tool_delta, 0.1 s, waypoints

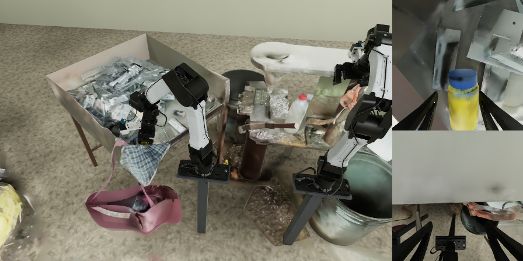R 572 606 828, 7 90 43, 99 -1 -14, 95. L -227 892 777, -25 95 -19, -8 18 98, 73. Camera 909, 0 72 69, 100 0 0

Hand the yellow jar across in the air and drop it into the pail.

L507506497497502499459
